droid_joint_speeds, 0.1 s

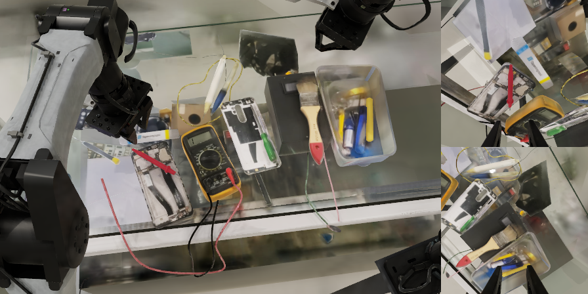R joints 11 101 100 -73 -4 -30, 375 -224 214, 26 13 -96, 65 -76 7, 28. L joints -24 131 120 -83 9 -64, 382 113 102, -12 -11 -99, 65 -76 1, 31. Camera 20 93 740, 40 -15 -90, -35 -94 0

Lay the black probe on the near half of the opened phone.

[0.00, 0.00, 0.00, 0.00, 0.00, 0.00, 0.70, 0.09, 0.19, 0.38, 0.15, -0.19, -0.50, 0.73]
